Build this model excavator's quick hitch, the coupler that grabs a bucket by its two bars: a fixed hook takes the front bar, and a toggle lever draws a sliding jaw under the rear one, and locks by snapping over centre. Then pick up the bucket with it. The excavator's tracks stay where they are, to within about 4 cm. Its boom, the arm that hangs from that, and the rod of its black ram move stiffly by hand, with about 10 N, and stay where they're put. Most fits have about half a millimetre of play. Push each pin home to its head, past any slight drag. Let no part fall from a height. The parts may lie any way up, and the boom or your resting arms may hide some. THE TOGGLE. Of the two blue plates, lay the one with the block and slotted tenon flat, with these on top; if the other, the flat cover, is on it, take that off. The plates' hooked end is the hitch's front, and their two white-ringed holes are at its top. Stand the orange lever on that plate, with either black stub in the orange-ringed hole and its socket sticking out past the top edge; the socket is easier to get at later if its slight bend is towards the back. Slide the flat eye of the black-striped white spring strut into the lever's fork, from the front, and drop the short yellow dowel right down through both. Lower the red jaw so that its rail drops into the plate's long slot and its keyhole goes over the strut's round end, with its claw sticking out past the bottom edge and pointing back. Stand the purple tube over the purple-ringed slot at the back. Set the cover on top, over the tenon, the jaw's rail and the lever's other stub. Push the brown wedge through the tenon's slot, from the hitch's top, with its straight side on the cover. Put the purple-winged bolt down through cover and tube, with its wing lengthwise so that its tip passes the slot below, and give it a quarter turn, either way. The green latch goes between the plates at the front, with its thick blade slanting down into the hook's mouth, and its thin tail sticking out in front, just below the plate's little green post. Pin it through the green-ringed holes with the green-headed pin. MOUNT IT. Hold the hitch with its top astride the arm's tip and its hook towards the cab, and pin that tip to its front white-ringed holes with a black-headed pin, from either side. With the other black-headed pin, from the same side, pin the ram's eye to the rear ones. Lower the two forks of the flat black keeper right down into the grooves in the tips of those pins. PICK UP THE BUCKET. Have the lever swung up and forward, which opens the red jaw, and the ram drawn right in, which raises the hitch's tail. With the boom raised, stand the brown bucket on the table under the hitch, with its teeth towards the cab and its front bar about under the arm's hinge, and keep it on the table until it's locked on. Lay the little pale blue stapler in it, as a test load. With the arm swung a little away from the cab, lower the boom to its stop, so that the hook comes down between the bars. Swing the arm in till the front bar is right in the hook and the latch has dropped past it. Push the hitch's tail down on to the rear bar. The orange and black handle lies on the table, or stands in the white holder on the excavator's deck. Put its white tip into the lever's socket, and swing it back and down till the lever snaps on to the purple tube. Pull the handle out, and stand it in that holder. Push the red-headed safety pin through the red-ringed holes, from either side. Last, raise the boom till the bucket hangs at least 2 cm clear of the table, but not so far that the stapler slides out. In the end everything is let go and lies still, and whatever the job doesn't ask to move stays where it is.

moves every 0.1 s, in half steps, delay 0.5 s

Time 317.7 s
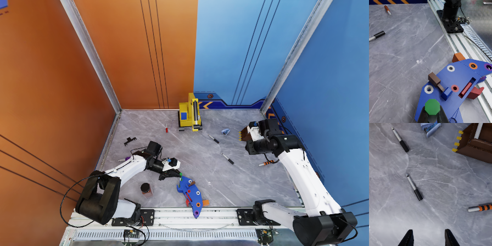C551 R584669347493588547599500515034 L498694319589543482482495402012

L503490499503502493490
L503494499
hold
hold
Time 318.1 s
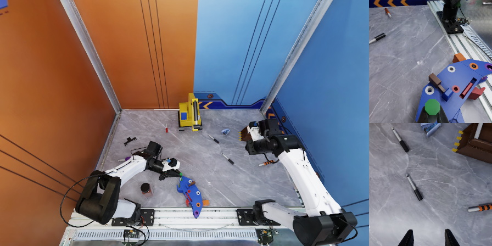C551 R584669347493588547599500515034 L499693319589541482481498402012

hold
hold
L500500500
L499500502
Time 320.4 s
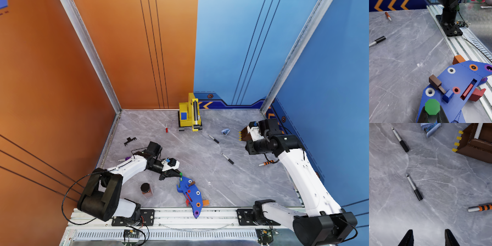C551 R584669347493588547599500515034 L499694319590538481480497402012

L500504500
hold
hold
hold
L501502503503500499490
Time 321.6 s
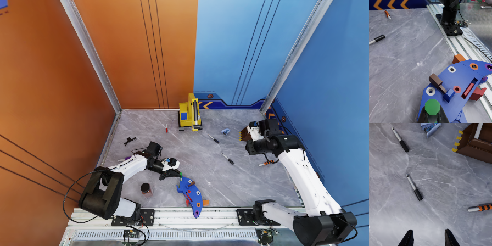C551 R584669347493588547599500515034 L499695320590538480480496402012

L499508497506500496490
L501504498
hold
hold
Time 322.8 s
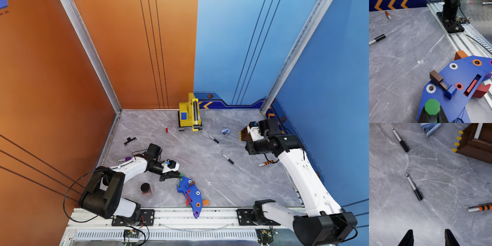C551 R584669347493588547599500515034 L499697319591538482480500402012

hold
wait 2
L498504499497500501507
L496510498496500503500
L496514498497498507500
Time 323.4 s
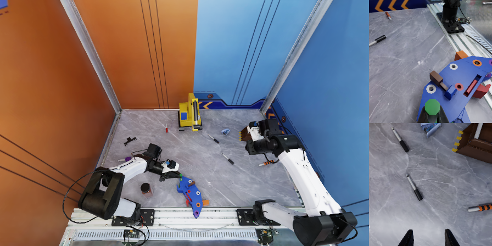C551 R584669347493588547599500515034 L499697319591538482480501402012

L495520497496498509500
L493528497495498511500
L490538497494496513500
L492542498494496513500
L492544498494498513500
L492540498495498511500
L492540498497498512500
L492538498497498512500
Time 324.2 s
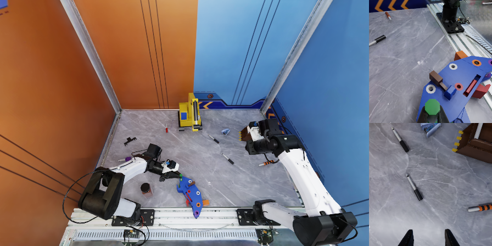C551 R584669347493588547599500515034 L499697319591538482480501402013

L494538499497498512500
L494540499497498512500
L494540499499498511500
L493540501499498511500
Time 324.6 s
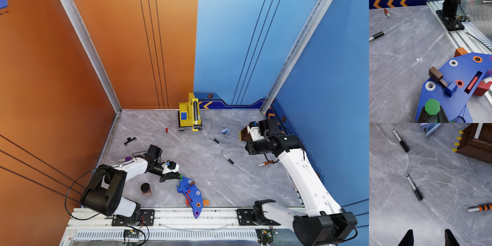C551 R584669347493588547599500515034 L498700319591538482480500402013

L493540501497496510500
L493538501497498510500
L493538501499498511500
L494534499497498510500
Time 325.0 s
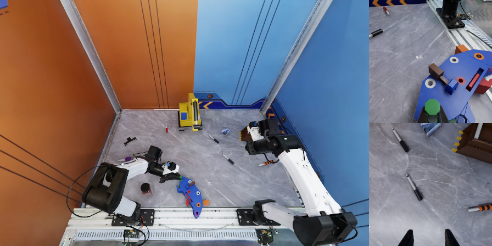C551 R584669347493588547599500515034 L498702319591538481480499402013

L494528499497498510500
L492526498497498512500
L492526498497498512500
L492526498497498512500
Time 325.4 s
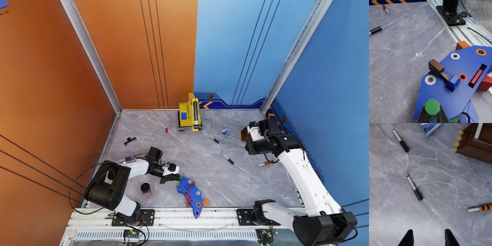C551 R584669347493588547599500515034 L498705319591538482480500402013

L492526498497498512500
L492526498497498512500
L494526499498498513500
L494524499498496513500
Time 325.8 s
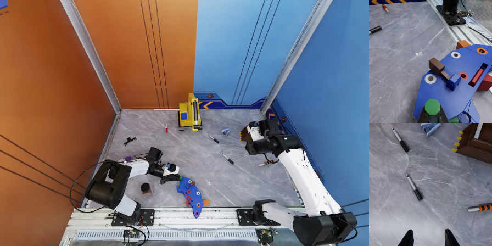C551 R584669347493588547599500515034 L498705319591538482480500402013

L493524501498496513500
L490526502498496513500
L491524500498496513500
L493524501498496513500
L494524499498496513500
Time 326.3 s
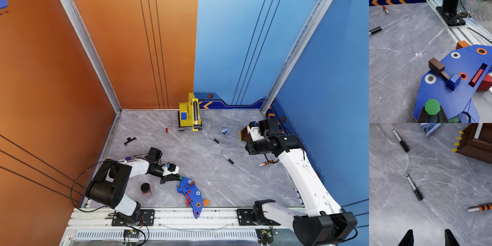C551 R584669347493588547599500515034 L498705319591537481480500402013

L493524501498496513500
L493524501498496513500
L496516500498498508490
L499506497498500504490
L499504497499500502490
L500500500
L500502500499500502527
L500500500500500500527
L500500500500500500520
L503492499
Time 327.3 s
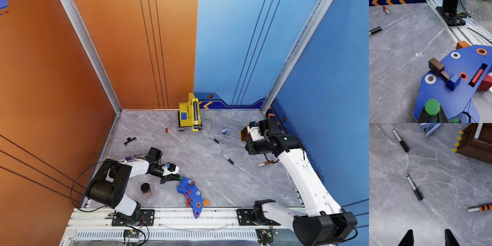C551 R584669347493588547599500515034 L498705319591537481480500402013

L503490499
L503488499
L489486486497504496500
L478484472495508497500
L465470485483502503500
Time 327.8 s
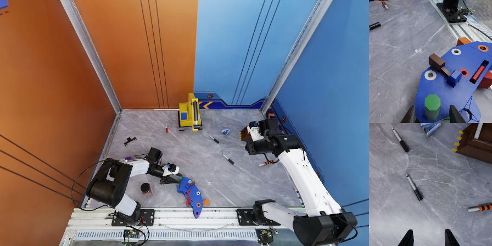C551 R584669347493588547599500515034 L498707319590539482481499402038

L456454508476492508500
L475450515459486525513
L497460501442484538513
L512468484431482551515
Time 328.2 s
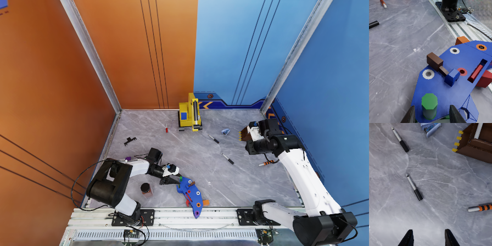C551 R584669347493588547599500515034 L497708317590540480480497402038

L516468481425476559509
L513466482429468566514
L512464484431462569509
L508462479438456570514
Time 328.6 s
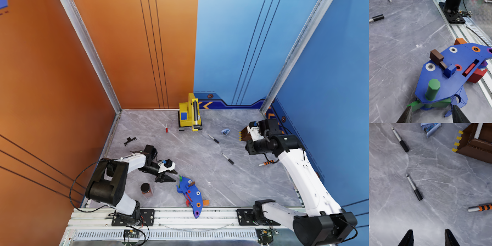C551 R584669347493588547599500515034 L492703320588543480485485402047

L503458479442452570509
L499454479448446571514
L499450479455442570509
L498454481463436567514
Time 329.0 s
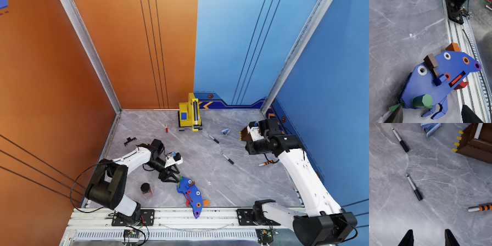C551 R584669347493588547599500515034 L496698318576557470501453412066

L496458485471432566509
L499474493476424564505
L503486499482420560500
L505506503488412557500
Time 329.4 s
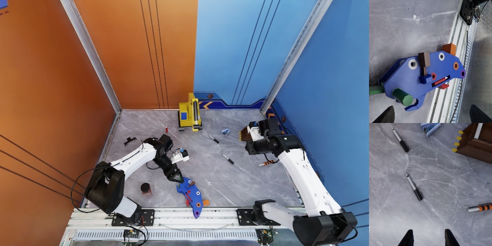C551 R584669347493588547599500515034 L499692315561572466535437430083

L507516508494408555500
L511520514501404549500
L514524518506400543500
L517526519511396536500
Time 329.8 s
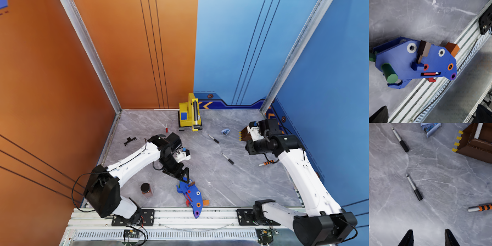C551 R584669347493588547599500515034 L500688311545584469570445454094

L517530519513394533500
L517530515517398526500
L518528513519404520500
L515522510518420513500
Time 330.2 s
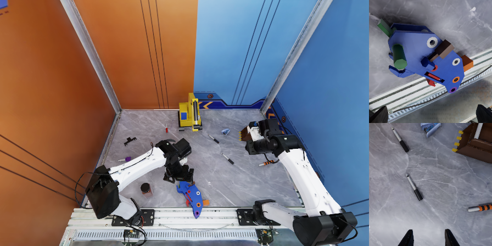C551 R584669347493588547599500515034 L502692309529593479594468488094

L514516509518432509500
L509510509513450504500
L505508507512466503500
L500506509508478502500
